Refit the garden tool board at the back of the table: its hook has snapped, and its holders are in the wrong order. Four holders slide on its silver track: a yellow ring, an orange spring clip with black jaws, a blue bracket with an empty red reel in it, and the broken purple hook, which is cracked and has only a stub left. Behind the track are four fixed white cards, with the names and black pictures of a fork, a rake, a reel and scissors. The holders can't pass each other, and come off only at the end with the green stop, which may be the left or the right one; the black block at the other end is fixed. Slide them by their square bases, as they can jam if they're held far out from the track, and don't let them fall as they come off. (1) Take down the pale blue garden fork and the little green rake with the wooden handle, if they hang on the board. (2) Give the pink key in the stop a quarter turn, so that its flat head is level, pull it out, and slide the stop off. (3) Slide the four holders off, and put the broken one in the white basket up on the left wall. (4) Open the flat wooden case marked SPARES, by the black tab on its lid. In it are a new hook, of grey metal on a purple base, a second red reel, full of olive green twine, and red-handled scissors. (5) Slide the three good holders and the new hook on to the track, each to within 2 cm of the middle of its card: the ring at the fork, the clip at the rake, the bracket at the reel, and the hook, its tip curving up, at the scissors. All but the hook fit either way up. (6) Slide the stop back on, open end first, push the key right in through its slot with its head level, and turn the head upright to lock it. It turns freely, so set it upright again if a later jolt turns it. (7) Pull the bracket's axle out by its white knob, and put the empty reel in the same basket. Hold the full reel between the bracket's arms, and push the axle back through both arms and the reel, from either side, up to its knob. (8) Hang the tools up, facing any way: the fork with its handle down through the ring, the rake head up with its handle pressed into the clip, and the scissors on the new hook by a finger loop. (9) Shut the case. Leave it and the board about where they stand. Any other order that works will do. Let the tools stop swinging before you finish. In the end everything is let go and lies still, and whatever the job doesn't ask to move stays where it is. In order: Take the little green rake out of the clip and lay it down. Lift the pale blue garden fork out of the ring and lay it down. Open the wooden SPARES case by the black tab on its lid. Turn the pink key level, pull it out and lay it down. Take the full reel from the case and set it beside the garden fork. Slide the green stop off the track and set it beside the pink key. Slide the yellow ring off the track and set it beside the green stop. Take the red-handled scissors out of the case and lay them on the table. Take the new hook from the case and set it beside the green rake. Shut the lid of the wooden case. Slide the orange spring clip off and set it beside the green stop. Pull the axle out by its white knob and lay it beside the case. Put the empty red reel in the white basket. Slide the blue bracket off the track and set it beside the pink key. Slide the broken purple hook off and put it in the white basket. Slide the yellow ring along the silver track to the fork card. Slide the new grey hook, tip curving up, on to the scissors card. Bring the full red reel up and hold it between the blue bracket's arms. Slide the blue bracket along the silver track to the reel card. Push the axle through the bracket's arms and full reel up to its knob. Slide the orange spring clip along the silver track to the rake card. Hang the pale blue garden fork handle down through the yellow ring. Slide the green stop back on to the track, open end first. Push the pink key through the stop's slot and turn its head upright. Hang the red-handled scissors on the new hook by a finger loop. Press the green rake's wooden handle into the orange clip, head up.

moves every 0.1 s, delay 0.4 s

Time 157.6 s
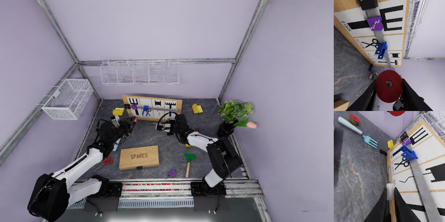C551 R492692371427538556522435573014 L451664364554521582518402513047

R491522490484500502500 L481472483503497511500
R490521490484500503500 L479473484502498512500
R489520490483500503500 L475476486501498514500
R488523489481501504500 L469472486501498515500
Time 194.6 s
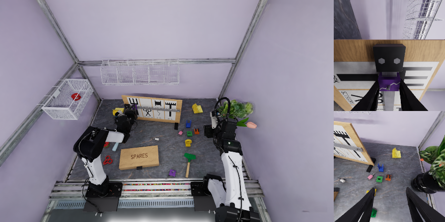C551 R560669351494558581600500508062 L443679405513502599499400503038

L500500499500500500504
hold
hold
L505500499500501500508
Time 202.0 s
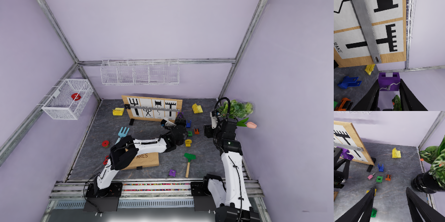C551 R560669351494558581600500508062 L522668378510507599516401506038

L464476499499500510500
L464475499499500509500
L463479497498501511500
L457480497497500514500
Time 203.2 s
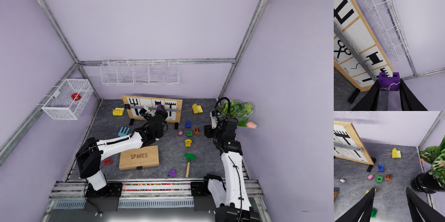C551 R560669351494558581600500508062 L489651379502513599546412511038

L463491495496502509500
L464490495496503508500
L464493494495504509500
L457493495494503510500
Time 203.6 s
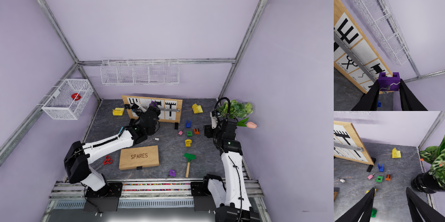C551 R560669351494558581600500508062 L478646379500515599553416513038

L465493494496503508500
L467492493496503508500
L466494493495504509500
L458492494494503510500
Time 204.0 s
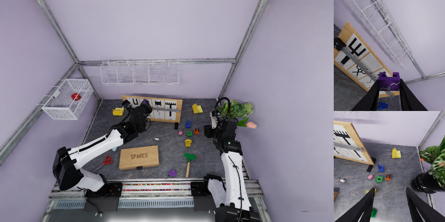C551 R560669351494558581600500508062 L466642380499518598560421515038

L466490493496503507500
L468487492497504506500
L468483492497505507500
L459480493497504507500
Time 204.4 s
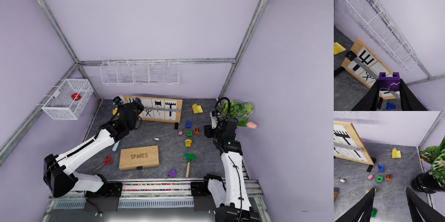C551 R560669351494558581600500508062 L454640380497523597566428519038

L469479492499503505500
L471480491499504505500
L469482491498505507500
L461481492498504508500
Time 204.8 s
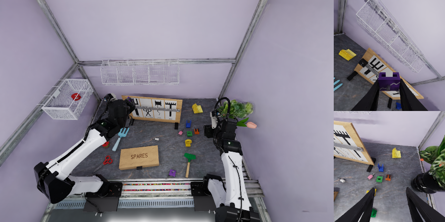C551 R560669351494558581600500508062 L442638380495528596573435523038

L469481491499504506500
L473479490500505506500
L472480490499506506500
L463479491498505508500
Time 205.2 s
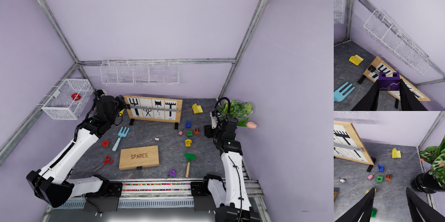C551 R560669351494558581600500508062 L430635380493532595577441525038

L473481491499504506500
L477482491499506506500
L474485493498506507500
L465484494497505508500
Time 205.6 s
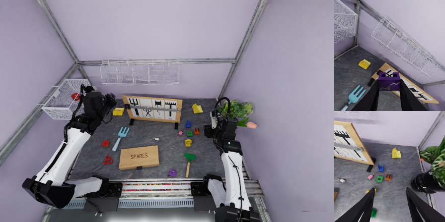C551 R560669351494558581600500508062 L418631379491535593581448527038

L475487495498504506500
L479488495497506507500
L476489495497506507500
L466484495497505508500
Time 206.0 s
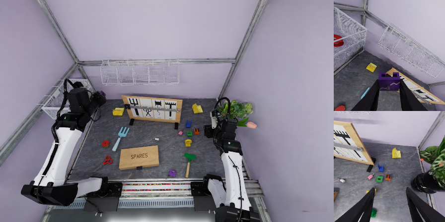C551 R560669351494558581600500508062 L406626378489536592585455528038

L475487494498505507500
L479487495498506507500
L477488495497506507500
L466484495497505508500
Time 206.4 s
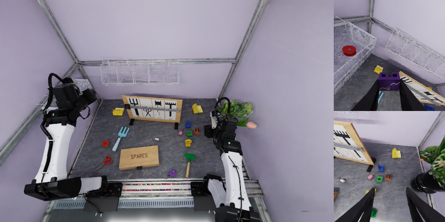C551 R560669351494558581600500508062 L394622378486539591588462530038

L476488495498504507500
L478492494497506507500
L476494494496507508500
L466491495496507510500
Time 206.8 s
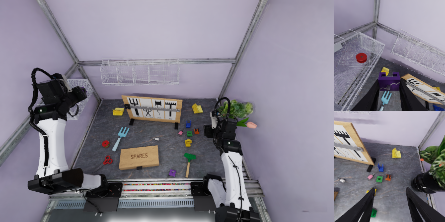C551 R560669351494558581600500508062 L382619378484542589591470530038

L476494495498506507500
L480500496496508508500
L478503495495509509500
L467501496495508511500
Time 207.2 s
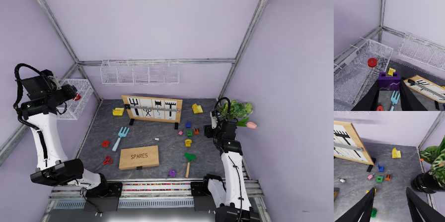C551 R560669351494558581600500508062 L370616377482544588593479530038

L476502496496507508500
L482511499494507507500
L484517501492508506500
L487525506490506504500
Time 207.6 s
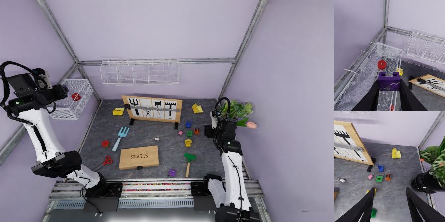C551 R560669351494558581600500508062 L359616377481547586596489528038

L492533510488504501500
L500540512487503498500
L501536511488502498500
L502523507492501499500
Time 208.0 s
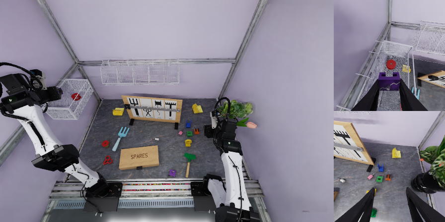C551 R560669351494558581600500508062 L351620377480552583597498524038

L500518505493500499500
L500513504495499500500
L500512505495499500500
L501513504495499499500
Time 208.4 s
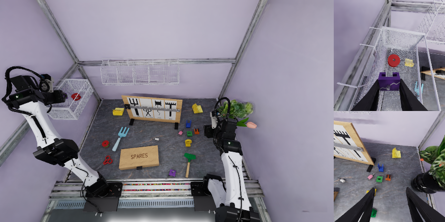C551 R560669351494558581600500508062 L347634382484565575598500520038

L500511504496500499500
L500506501
L501503500499500500500
L502502501499499500500
